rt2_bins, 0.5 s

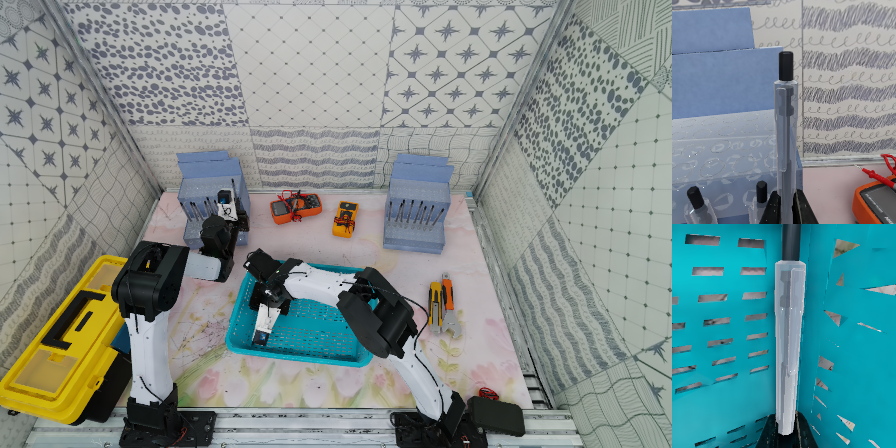R 282 132 21, 6 42 -91, 9 90 42, 10. L 577 236 137, 100 1 -1, 1 -100 -6, 9. Camera -115 -67 888, 63 0 -78, 0 -100 1

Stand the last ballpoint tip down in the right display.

0 133 115 130 127 129 128 255 128 128 108 128 128 130 189
